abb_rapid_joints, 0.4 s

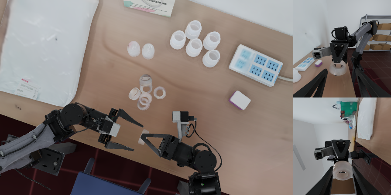R joints 28 60 30 26 -57 87, 194 -42 262, 8 100 -3, -1 -3 -100, 44. L joints -39 72 35 41 54 -3, 183 -10 268, -5 -100 1, -100 5 1, 69. Camera 208 -39 1412, 8 3 -100, 33 -94 0
T_ROB_R: MoveAbsJ [27.7,60.4,30.5,26.3,-57.0,86.8], vmax, fine, tool0;
T_ROB_R: g_MoveTo 44.0;
T_ROB_L: MoveAbsJ [-39.2,72.1,34.7,41.0,54.1,-3.2], vmax, fine, tool0;
T_ROB_L: g_MoveTo 69.1;

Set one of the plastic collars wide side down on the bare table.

T_ROB_R: MoveAbsJ [14.3,64.0,49.6,-31.0,-63.4,40.1], vmax, fine, tool0;
T_ROB_R: g_MoveTo 32.8;
T_ROB_L: MoveAbsJ [-34.4,69.2,41.4,11.0,56.0,11.2], vmax, fine, tool0;
T_ROB_L: g_MoveTo 69.9;
